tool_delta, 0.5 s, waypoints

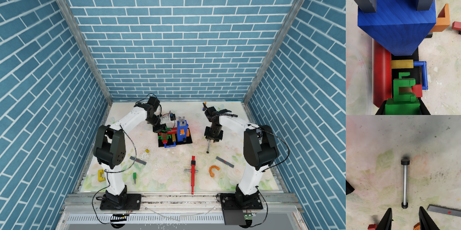R 234 786 449, 0 100 1, 95 0 -31, 33. L -51 722 490, 50 87 7, 13 1 -99, 36. Camera 861, 0 77 64, 100 1 0

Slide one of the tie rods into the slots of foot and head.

R498501525500500500499 L497500504499499499464
